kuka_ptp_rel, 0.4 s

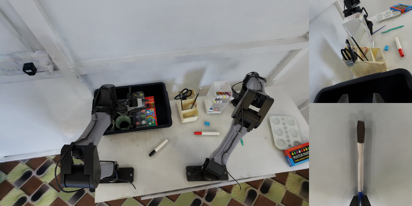R joints -32 132 104 -66 10 -62, 347 -476 14, -15 -10 -98, 51 -86 1, 5. L joints -3 77 45 -8 73 63, 287 57 214, 17 -96 -21, -92 -8 -39, 30. Camera -89 15 900, 49 0 -87, -2 -100 -2

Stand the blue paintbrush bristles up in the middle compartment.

R: PTP_REL {A1 0.13, A2 0.04, A3 0.02, A4 0.07, A5 0.23, A6 0.13}
R: GRIP(0.0)
L: GRIP(29.4)
